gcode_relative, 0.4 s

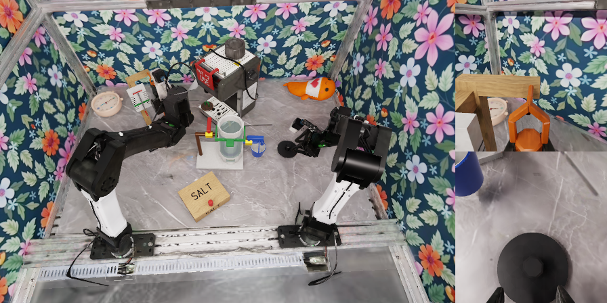R 329 -319 60, 33 59 -74, 88 -48 1, 39. L 462 182 268, 82 58 0, 58 -82 0, 17. Camera -188 -35 875, 53 -2 -85, -5 -100 -1

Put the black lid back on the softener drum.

T1 G91 G1 X7.9 Y16.6 Z-19.1 A0.0 B0.0 C0.0 S39.7
T2 G91 G1 X0.0 Y-1.3 Z0.1 A-0.1 B0.0 C0.5 S0.0
